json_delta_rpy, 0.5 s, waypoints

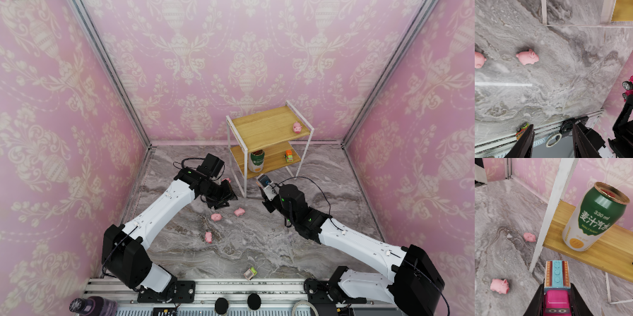R 318 -56 216, 80 44 -39, 57 -76 31, 27. L 272 72 194, 11 -53 -84, 30 -79 53, 40. Camera -101 42 906, 63 1 -77, 0 -100 -1

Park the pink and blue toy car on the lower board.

{"right": {"position": {"x": 90.0, "y": -68.5, "z": -0.7}, "rotation": {"roll": 20.4, "pitch": 3.9, "yaw": -29.5}, "grip": 0.00}, "left": {"position": {"x": 7.6, "y": 10.2, "z": -52.5}, "rotation": {"roll": 10.4, "pitch": -22.2, "yaw": -34.1}, "grip": 0.44}}
